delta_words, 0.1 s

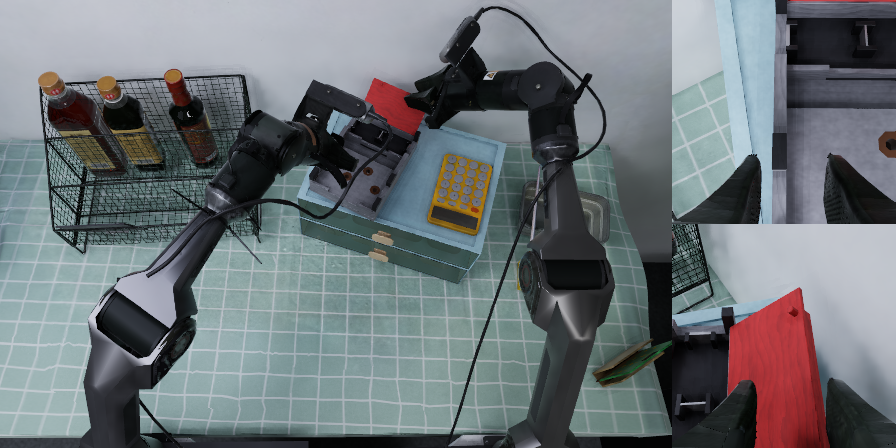R 146 666 558, -66 60 45, 54 -4 84, 29. L -6 678 459, 28 81 52, 87 1 -48, 25. Camera 937, 1 90 43, 100 -1 0

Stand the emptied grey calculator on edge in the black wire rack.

R right 0 open 1 L left 1 down 2 away 12 tipaway 0 open 1
